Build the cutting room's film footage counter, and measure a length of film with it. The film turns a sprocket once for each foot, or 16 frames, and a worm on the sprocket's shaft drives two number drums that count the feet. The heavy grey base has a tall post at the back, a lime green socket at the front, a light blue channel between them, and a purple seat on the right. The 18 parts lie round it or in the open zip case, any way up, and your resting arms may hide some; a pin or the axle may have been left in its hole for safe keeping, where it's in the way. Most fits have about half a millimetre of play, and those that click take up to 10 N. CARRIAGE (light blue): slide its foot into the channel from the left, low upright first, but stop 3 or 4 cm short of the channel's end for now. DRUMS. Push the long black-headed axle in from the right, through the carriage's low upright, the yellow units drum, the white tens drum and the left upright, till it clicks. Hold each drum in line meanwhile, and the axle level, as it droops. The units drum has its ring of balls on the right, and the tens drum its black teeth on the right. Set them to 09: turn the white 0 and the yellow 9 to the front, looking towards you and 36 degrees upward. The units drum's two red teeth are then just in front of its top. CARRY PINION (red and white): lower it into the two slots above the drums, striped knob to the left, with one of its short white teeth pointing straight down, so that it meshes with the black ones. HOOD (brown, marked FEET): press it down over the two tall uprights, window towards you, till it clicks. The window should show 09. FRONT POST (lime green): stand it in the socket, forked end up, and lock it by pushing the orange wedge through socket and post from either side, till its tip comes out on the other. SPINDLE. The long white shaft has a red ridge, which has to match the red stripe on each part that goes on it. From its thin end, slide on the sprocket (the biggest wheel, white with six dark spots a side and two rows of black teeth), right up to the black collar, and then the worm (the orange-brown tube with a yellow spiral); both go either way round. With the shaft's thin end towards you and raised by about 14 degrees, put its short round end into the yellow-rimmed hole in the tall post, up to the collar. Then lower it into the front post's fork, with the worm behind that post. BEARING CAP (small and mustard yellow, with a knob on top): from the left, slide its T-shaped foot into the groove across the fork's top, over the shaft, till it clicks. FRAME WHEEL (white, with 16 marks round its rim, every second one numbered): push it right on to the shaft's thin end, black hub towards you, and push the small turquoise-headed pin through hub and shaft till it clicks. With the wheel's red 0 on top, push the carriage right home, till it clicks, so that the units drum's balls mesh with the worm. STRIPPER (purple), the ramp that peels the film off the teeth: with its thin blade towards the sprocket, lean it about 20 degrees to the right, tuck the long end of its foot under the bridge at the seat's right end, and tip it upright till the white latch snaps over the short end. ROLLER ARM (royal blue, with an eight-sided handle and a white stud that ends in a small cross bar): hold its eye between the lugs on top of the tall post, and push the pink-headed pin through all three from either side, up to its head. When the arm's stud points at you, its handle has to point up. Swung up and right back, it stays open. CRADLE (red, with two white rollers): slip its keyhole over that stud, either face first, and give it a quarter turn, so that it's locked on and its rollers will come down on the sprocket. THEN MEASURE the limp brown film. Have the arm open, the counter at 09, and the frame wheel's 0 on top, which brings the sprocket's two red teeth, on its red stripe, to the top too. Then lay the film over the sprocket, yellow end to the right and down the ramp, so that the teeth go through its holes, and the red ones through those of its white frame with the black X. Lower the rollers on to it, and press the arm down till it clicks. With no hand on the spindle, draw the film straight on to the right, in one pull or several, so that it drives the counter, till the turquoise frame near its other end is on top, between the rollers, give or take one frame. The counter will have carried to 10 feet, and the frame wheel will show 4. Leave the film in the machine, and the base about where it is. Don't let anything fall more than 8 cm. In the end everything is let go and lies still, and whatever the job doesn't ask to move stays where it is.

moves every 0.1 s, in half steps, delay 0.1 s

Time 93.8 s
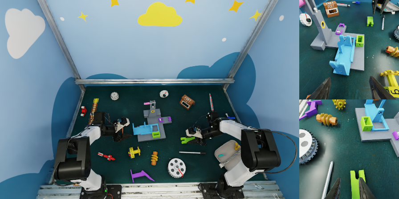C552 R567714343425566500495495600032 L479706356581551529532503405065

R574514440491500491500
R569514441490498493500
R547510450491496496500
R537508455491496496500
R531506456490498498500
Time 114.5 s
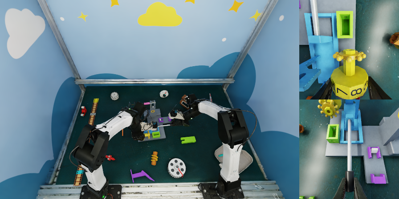C552 R545716372430571490485500599014 L496713352523597505515501401058

L509494509
L505498503
hold
hold
hold
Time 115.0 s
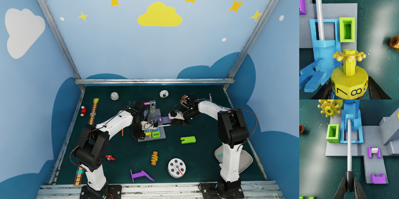C552 R545716372430571490485500599014 L497712353525597506515502401058

L496502512
L496504524500502500490
L493504537
L492504539
L494502523
L497504515500504500490
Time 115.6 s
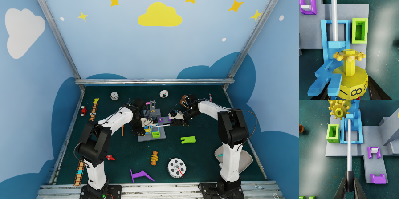C552 R545716372430571490485500599014 L497713360525597507516503401058

L498506510
L498506513
L497506515498502499490
L495506514
L494508513500500497490
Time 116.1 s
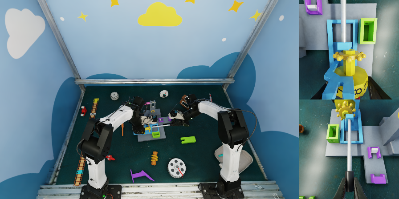C552 R545716372430571490485500599014 L497715363526596507516502401058

L494508513
L494508508
L498504506
hold
hold
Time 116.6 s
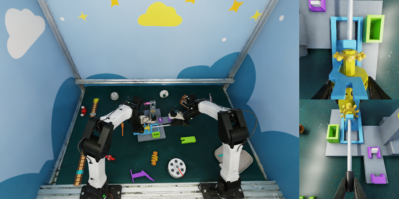C552 R545716372430571490485500599014 L496716364526596506517502401058

hold
R496498502
R494498505500498500490
R488498506
R482500505
R477502501
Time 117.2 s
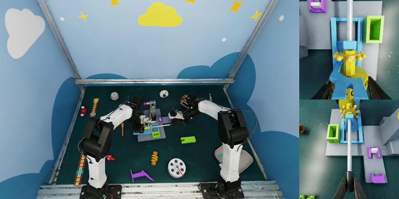C552 R544715372431572490485500599014 L496716365527596506516502401058

R472504498
R474504499
R481504499
R487504501
R490504500
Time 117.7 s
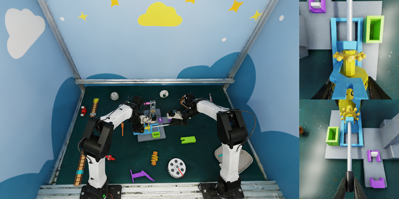C552 R542715372432572490484499599014 L496716365527596506515502401058

R490504500
R490504500
R490504500
R491504499
R491504499
R493504500
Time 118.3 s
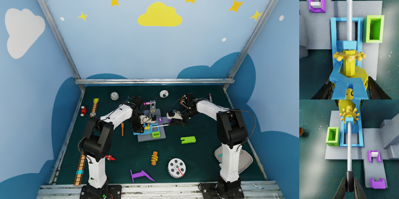C552 R542715372432572489484500599014 L496716365527596506516502401058

R494504501
R496504499
hold
hold
hold
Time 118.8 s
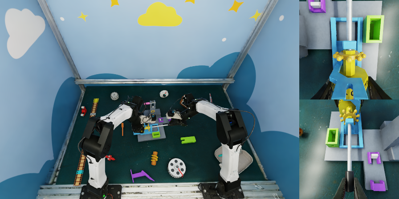C552 R541716372431572489484499599014 L496716365527596506515502401058

hold
hold
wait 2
R490500500
R479498502
R472498505500502500490
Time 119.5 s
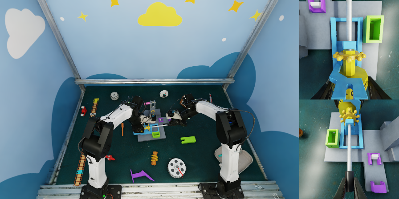C552 R540716371430571489484500599014 L496716365527596506515502401058

R477498506
R479496505
R480496503
R476496503506498499490
R472496502507498500490
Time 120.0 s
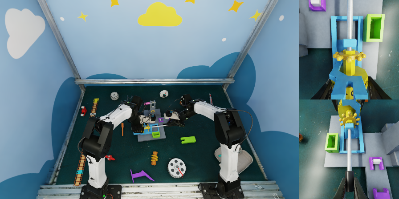C552 R537716371430570488486502599014 L495716365526596506516501401058

R470496501507496500490 L504500501
R473496500507496500490 L505500503
R474496502507496500490 L505500503
R474496502507496500490 L506500502
R474496502507496500490 L506500502
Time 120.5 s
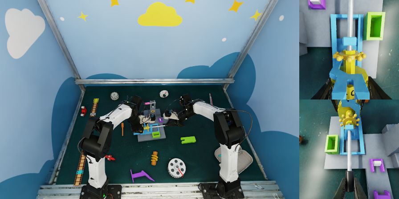C552 R536716371430570488486503599014 L494716365526596506516501401058

R476496503507496500490 L506500502
R476496503507496500490 L505500503
R476496503507496500490 L506500502
R476496503507496500490 L506500502
R476496503509496501490 L506500502
R477496501509496501490 L506500502
R477496501507496500490 L506500502
R477496501507496500490 L506500502
R479496502507496500490 L506500502
R479496502507496500490 L506500502
R479496502507496500490 L506500502
R479496502507496500490 L506500502
R482496502507496500490 L506500502
R483496503507496500490 L506500502
R486496502506496499490 L506500502
R488496504506496499490 L506500502
R490496503506496499490 L506500502
R493498503504496498490 L506500502
R495498504504496498490 L506500502
R496498502504496498490 L504500501
R499498502 L504500501
R500498503502496497490
R502498501
R503500502501496496490
R503498502501498496490
hold
R501496498502498494490
R498494496502498494490
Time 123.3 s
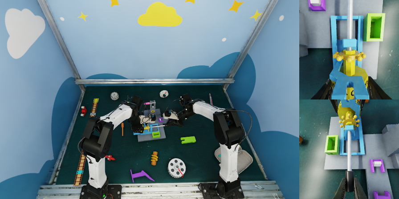C552 R536716371430570488486504599014 L495716365526596506515502401058

R500496497502496494490
R498496499502496494490
R498496499501494496490
R498496499502494497490
R499496502501494498490 L496498499
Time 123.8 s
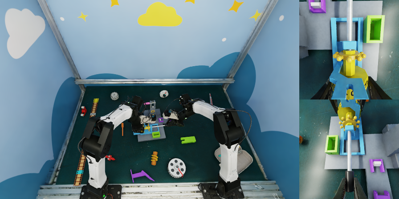C552 R536716371431571487485504599014 L496716365527596507515502401058

R498496503 L493498500
R498498503502496501490 L493498500
R499500502 L493498500
R499500502502498504490 L493498500
L493500500
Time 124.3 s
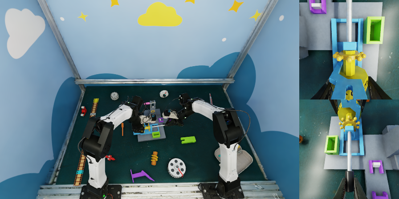C552 R536716371432572486484503599014 L496716365528596507516502401058

R498502503501500506490 L493500500
R498502503 L494498498
R499504502 L496498499
R499504502 L497500498
R497502500499502504490 L497500498
L497498498
R498504499500504503490 L497500498
R500502497
R502500497
R507498497
R507496497499504494490
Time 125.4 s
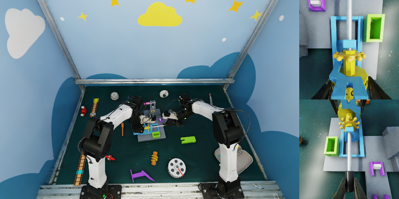C552 R535716371430570487484503599014 L495716365526596506516502401058

R508496499500502493490
R507496500500502493490
R507494500500502493490
R506494499500500493490
R506494499500500493490
R506494502500498493490
R507496505502498494490
R505498506
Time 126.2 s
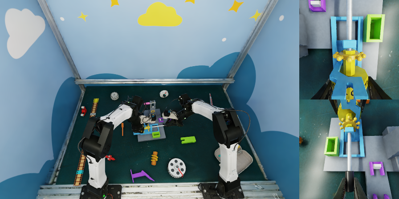C552 R535716371431571486484504599014 L496716365527596506516502401058

R504502508503496500490
R504502508
R504504508
R503504507502498504490
R504506505
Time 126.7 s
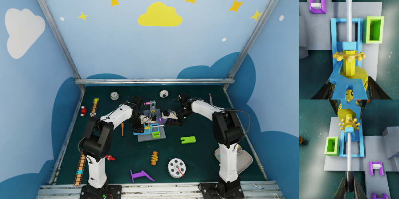C552 R535715371432572486484503599014 L496716365527596506516502401058

R504506505
R505508503501500506490
R506508502
R507510500498502503490
R504506501
R500504500499502502490
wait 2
R503504502
R504504501
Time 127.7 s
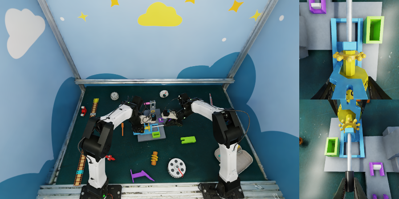C552 R535715371432572486484504599014 L496716365527596506516502401058

R504504501
R504502501
R506500502
R506500502
R504500501
